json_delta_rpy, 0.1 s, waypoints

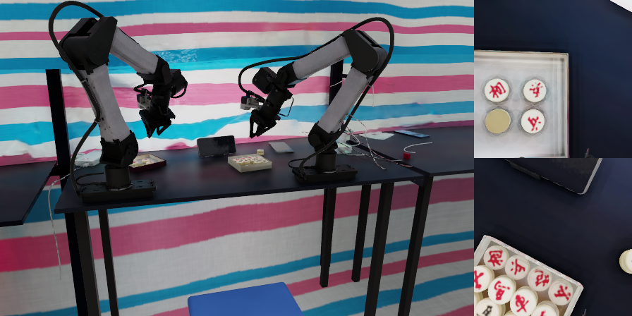R 211 -143 104, 42 33 -85, 60 -80 -1, 34. L 245 206 117, 52 18 -83, 47 -87 11, 31. Camera -940 205 377, 93 -23 -29, -24 -97 0

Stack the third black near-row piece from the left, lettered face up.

{"right": {"position": {"x": -48.5, "y": 2.0, "z": -9.3}, "rotation": {"roll": -1.8, "pitch": 0.9, "yaw": 6.4}, "grip": 0.35}, "left": {"position": {"x": -0.2, "y": 0.1, "z": -0.7}, "rotation": {"roll": -0.1, "pitch": -0.1, "yaw": 0.1}, "grip": 0.33}}
